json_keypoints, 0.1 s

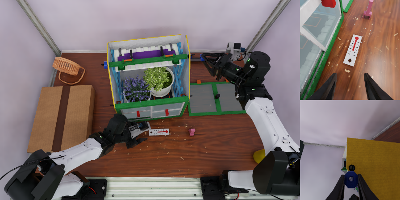R 444 -204 318, 67 73 -13, 3 -20 -98, 25. L 225 45 47, 24 -71 -66, -95 -32 -1, 53. Camera 9 11 875, 42 0 -91, -2 -100 -1
{"right": {"points": [364.3, -291.7, 333.4, 443.5, -199.1, 340.4, 445.1, -208.1, 296.0]}, "left": {"points": [195.6, 131.0, 126.2, 189.9, 33.8, 47.0, 259.6, 57.0, 47.6]}}

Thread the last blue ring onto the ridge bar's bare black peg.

{"right": {"points": [378.9, -291.3, 334.7, 458.6, -201.2, 329.3, 459.2, -205.3, 309.3]}, "left": {"points": [195.7, 131.0, 126.2, 189.5, 33.6, 47.1, 260.1, 57.1, 47.6]}}
